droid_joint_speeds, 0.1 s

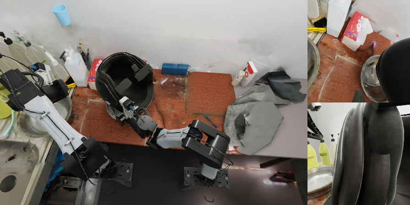R joints 65 103 45 66 16 1, 245 200 239, 64 76 14, 77 -64 -5, 50. L joints 52 76 88 -71 38 14, 262 398 308, 73 -6 -68, 29 -88 38, 0. Camera -112 14 890, 49 3 -87, 7 -100 0

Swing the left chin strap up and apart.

[0.02, 0.20, 0.02, 0.28, 0.09, -0.14, 0.82, 0.00, 0.00, 0.00, 0.00, 0.00, 0.00, 1.00]
